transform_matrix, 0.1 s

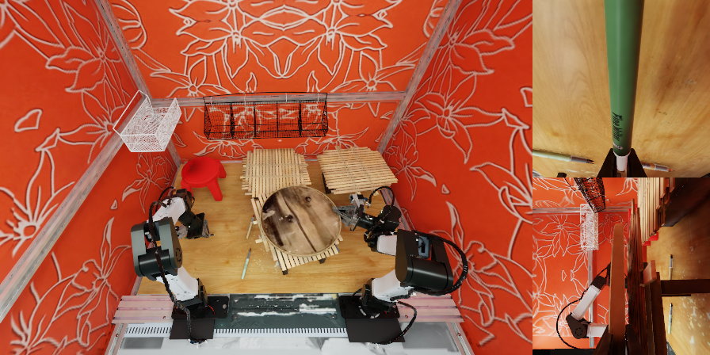R 297 -212 182, 44 90 0, -1 1 -100, 9. L 263 318 62, -1 -28 -96, 99 9 -3, 9. Camera -159 35 909, 66 2 -75, 0 -100 -3
right matrix: 0.900 -0.012 0.436 0.297 -0.436 0.005 0.900 -0.212 -0.013 -1.000 0.000 0.182; gripper: 0.009
left matrix: -0.100 0.995 -0.006 0.263 0.954 0.094 -0.284 0.318 -0.282 -0.034 -0.959 0.062; gripper: 0.009

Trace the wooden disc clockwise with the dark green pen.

right matrix: 0.900 -0.011 0.436 0.297 -0.436 0.005 0.900 -0.212 -0.012 -1.000 0.000 0.182; gripper: 0.000
left matrix: -0.090 0.996 0.027 0.267 0.957 0.094 -0.276 0.319 -0.277 0.001 -0.961 0.073; gripper: 0.000
